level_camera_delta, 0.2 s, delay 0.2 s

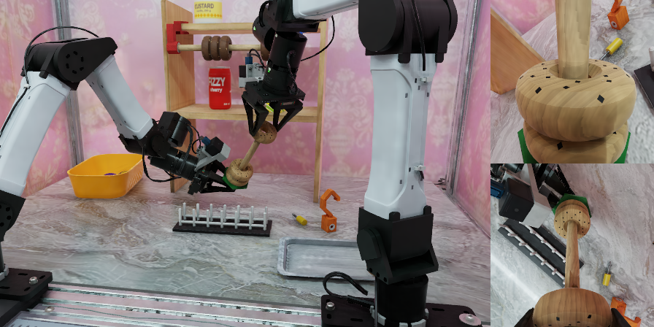R 40 139 827, -22 91 36, 83 -3 56, 55. L -33 293 937, 92 40 3, -20 51 -83, 20. Camera 358, 0 25 97, 100 0 0

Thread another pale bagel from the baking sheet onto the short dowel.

R490519514501501500488 L500500500500500500488
